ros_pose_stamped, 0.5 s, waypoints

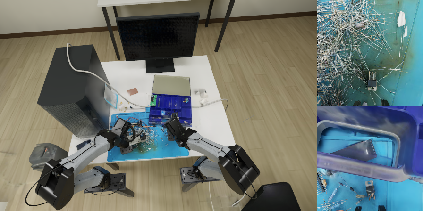R 234 -141 39, 55 4 -83, 4 -100 -2, 18. L 170 100 41, 12 -31 -94, -98 -21 -6, 20. Camera -141 -42 931, 53 -2 -85, -8 -100 -3
right_pose: {position: {x: 0.2344, y: -0.1415, z: 0.0390}, orientation: {x: -0.958, y: -0.018, z: -0.287, w: 0.015}}
right_gripper: {position: 0.0177}
left_pose: {position: {x: 0.1701, y: 0.1002, z: 0.0414}, orientation: {x: 0.762, y: -0.625, z: 0.148, w: 0.084}}
left_gripper: {position: 0.0204}

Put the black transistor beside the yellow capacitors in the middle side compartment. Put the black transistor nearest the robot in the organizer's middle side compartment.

right_pose: {position: {x: 0.2532, y: -0.1388, z: 0.0059}, orientation: {x: -0.963, y: -0.024, z: -0.268, w: 0.000}}
right_gripper: {position: 0.0188}
left_pose: {position: {x: 0.1740, y: 0.0891, z: 0.0111}, orientation: {x: 0.776, y: -0.613, z: 0.107, w: 0.100}}
left_gripper: {position: 0.0198}
